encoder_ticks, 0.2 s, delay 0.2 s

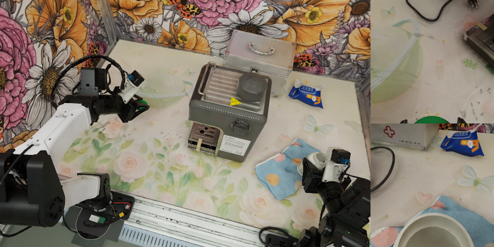R joints -16 20 7 -12 -25 -10, 238 -298 121, 91 18 -36, 19 -98 -2, 51. L joints 12 64 39 -25 37 37, 296 260 146, 62 -50 -60, -64 -77 -2, 40. Camera -130 11 771, 52 12 -84, 25 -97 1
1871,2279,2132,1912,1758,1935,51,2180,2776,2487,1762,2474,2473,40

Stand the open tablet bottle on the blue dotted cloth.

1637,2411,2168,1905,1511,1755,44,2269,2954,2501,1904,2547,2548,33
